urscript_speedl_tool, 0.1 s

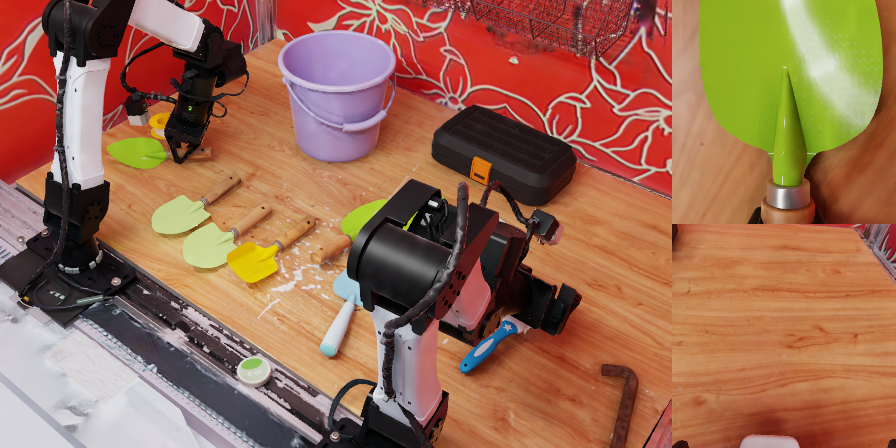R 304 788 771, 70 44 57, 67 -13 -73, 92. L -283 840 1160, -31 95 3, 11 1 99, 20. Camera 856, 0 66 75, 100 -1 0

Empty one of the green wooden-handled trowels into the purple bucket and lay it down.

speedl(in_tool([0.000, 0.000, 0.000, 0.00, 0.00, 0.00]), a=5) # right
rq_move(0) # right
speedl(in_tool([0.000, 0.000, 0.000, 0.00, 0.00, 0.00]), a=5) # left
rq_move(231) # left
